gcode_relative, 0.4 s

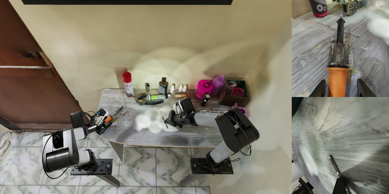R 247 -92 14, 19 62 -76, -22 -73 -65, 0. L 249 249 28, 56 -63 -53, -74 -67 1, 48. Camera -172 17 949, 53 1 -84, -1 -100 -1

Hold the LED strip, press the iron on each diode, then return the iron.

T2 G91 G1 X-0.3 Y0.4 Z-1.2 A-0.2 B0.2 C-0.3 S0.0
